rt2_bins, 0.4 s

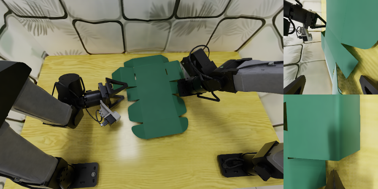R 303 -137 21, 37 4 -93, 12 -99 1, 0. L 279 126 54, 31 -92 -25, -8 24 -97, 92. Camera 50 75 521, 42 -5 -91, -6 -100 3

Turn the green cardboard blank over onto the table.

0 128 128 126 127 128 127 255 123 103 125 127 137 109 0
